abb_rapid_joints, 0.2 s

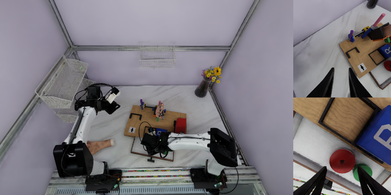R joints 70 99 63 -42 13 49, 152 2 47, 26 8 -96, 34 -94 1, 69. L joints 5 82 71 -44 30 36, 368 245 216, 53 -47 -70, -67 -74 -1, 34. Camera -119 71 883, 63 -2 -77, -2 -100 1
T_ROB_R: MoveAbsJ [69.8,99.3,62.7,-42.4,13.2,48.5], vmax, fine, tool0;
T_ROB_R: g_MoveTo 69.5;
T_ROB_L: MoveAbsJ [4.7,82.1,71.4,-43.9,30.4,36.5], vmax, fine, tool0;
T_ROB_L: g_MoveTo 33.9;

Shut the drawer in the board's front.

T_ROB_R: MoveAbsJ [77.6,85.0,53.3,-39.2,18.2,45.2], vmax, fine, tool0;
T_ROB_R: g_MoveTo 56.8;
T_ROB_L: g_MoveTo 33.8;
